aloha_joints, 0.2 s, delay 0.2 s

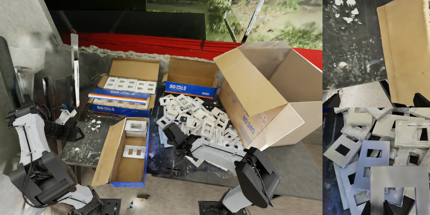R joints 44 91 54 -20 31 48, 328 -84 100, 70 -3 -72, -18 -98 -13, 16. L joints 38 86 83 -81 24 47, 257 402 196, 31 -26 -91, -21 -96 20, 88. Camera -104 18 841, 65 -1 -76, 2 -100 3
[0.670, 1.509, 1.445, -1.412, 0.414, 0.828, 0.93, 0.776, 1.580, 0.939, -0.348, 0.540, 0.841, 0.17]

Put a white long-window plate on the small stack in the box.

[0.670, 1.509, 1.445, -1.412, 0.414, 0.828, 0.95, 0.752, 1.555, 1.020, -0.310, 0.327, 0.449, 0.00]
